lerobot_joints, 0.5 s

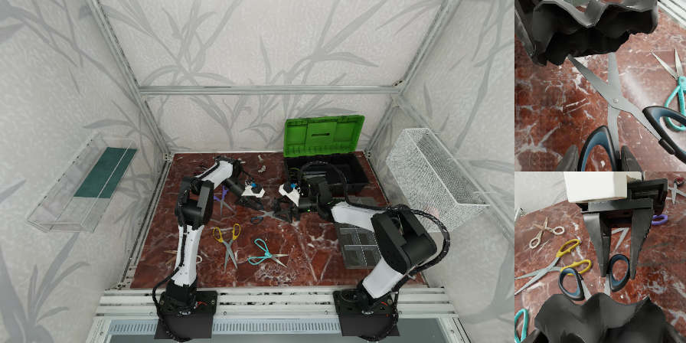R joints 24 98 48 11 -49 -18, 313 -19 129, 15 90 -40, 95 -25 -21, 77. L joints -17 133 105 -76 54 107, 344 58 91, -38 -73 -57, -89 45 2, 29. Camera -111 52 879, 63 1 -77, 0 -100 -1
{"right_j1.pos": 24.3, "right_j2.pos": 98.1, "right_j3.pos": 48.3, "right_j4.pos": 11.1, "right_j5.pos": -49.5, "right_j6.pos": -17.7, "right_grip.pos": 83, "left_j1.pos": -17.2, "left_j2.pos": 132.9, "left_j3.pos": 105.1, "left_j4.pos": -76.4, "left_j5.pos": 53.9, "left_j6.pos": 107.4, "left_grip.pos": 32}

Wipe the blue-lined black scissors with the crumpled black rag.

{"right_j1.pos": 27.4, "right_j2.pos": 107.1, "right_j3.pos": 55.3, "right_j4.pos": 10.7, "right_j5.pos": -49.6, "right_j6.pos": -18.3, "right_grip.pos": 39, "left_j1.pos": -17.1, "left_j2.pos": 132.8, "left_j3.pos": 104.8, "left_j4.pos": -75.9, "left_j5.pos": 53.5, "left_j6.pos": 107.2, "left_grip.pos": 0}
